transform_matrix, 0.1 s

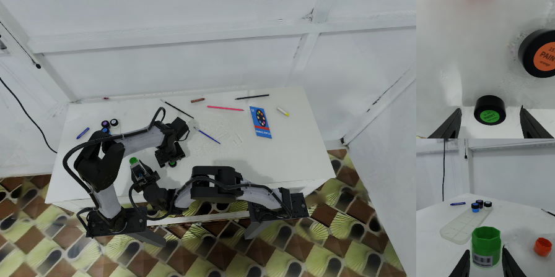R 195 229 95, 86 51 -1, 51 -86 2, 34. L 232 101 20, -1 1 -100, 40 -92 -1, 63. Camera -180 -37 959, 48 -2 -88, -8 -100 -2
right matrix: 0.000 0.505 0.863 0.195 0.020 -0.863 0.505 0.229 1.000 0.018 -0.010 0.095; gripper: 0.034
left matrix: 0.918 0.396 -0.006 0.232 0.396 -0.918 0.011 0.101 -0.001 -0.012 -1.000 0.020; gripper: 0.063

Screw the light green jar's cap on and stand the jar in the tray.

right matrix: -0.001 0.505 0.863 0.195 0.021 -0.863 0.505 0.229 1.000 0.019 -0.010 0.096; gripper: 0.000
left matrix: 0.917 0.398 -0.011 0.231 0.398 -0.917 0.009 0.101 -0.007 -0.013 -1.000 0.016; gripper: 0.064
